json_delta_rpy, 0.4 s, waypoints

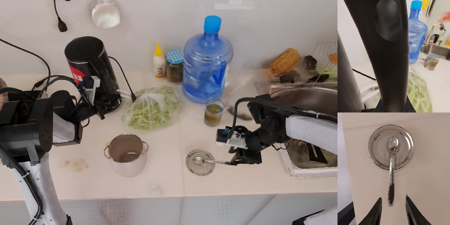R 254 -175 60, 7 44 -90, 99 -15 0, 35. L 477 218 129, 60 -80 -2, -79 -60 11, 17. Camera -103 43 725, 64 -2 -77, -3 -100 0

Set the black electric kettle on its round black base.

{"right": {"position": {"x": -1.8, "y": 6.5, "z": -37.8}, "rotation": {"roll": -0.4, "pitch": 0.7, "yaw": -2.4}, "grip": 0.37}, "left": {"position": {"x": -6.3, "y": -3.8, "z": -19.8}, "rotation": {"roll": 0.0, "pitch": 2.5, "yaw": -0.5}, "grip": 0.00}}
